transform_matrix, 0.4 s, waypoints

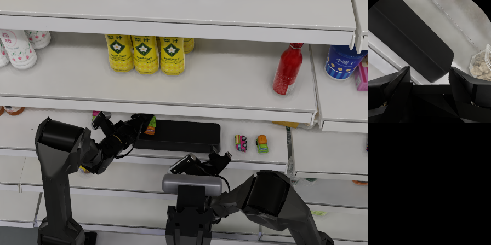R 281 -33 69, 87 5 -49, 37 -72 58, 54. L 379 148 83, 79 -48 -38, -11 50 -86, 47. Camera -255 -9 1248, 48 3 -88, 7 -100 0
right matrix: 0.329 0.370 0.869 0.281 0.690 -0.723 0.046 -0.033 0.645 0.584 -0.493 0.069; gripper: 0.054
left matrix: -0.606 -0.114 0.788 0.379 -0.720 0.500 -0.481 0.148 -0.339 -0.858 -0.385 0.083; gripper: 0.047

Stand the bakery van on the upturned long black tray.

right matrix: 0.577 0.066 0.814 0.292 0.295 -0.946 -0.132 -0.087 0.762 0.316 -0.566 0.063; gripper: 0.052
left matrix: -0.609 -0.125 0.783 0.345 -0.717 0.508 -0.476 0.185 -0.338 -0.852 -0.399 0.096
